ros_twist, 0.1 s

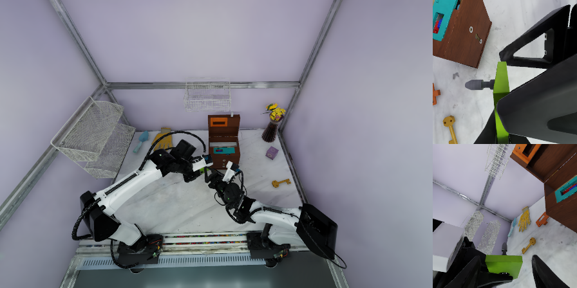R 264 -30 249, 87 50 -1, 25 -45 -86, 60. L 261 24 224, 22 -45 -87, -95 -30 -9, 8. Camera -109 -49 904, 63 -2 -78, -3 -100 0

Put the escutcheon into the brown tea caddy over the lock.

right_twist: {linear: {x: 0.000, y: 0.000, z: 0.000}, angular: {x: 0.00, y: 0.00, z: 0.00}}
right_gripper: {position: 0.061}
left_twist: {linear: {x: 0.000, y: 0.000, z: 0.000}, angular: {x: 0.00, y: -0.01, z: -0.05}}
left_gripper: {position: 0.002}
